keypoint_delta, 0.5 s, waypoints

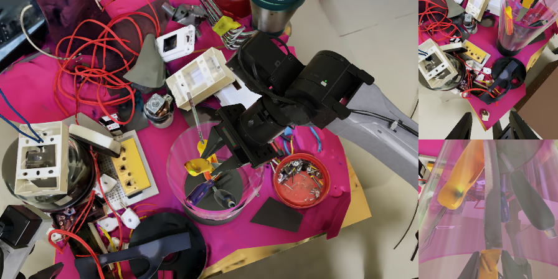R 6 624 166, -62 70 -35, 54 5 -84, 27. L -215 528 12, 31 83 47, 84 -1 -54, 44. Camera 863, 0 95 31, 100 0 0

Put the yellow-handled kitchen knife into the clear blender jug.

R500504500517502475488499520 L500500500504500498496500503
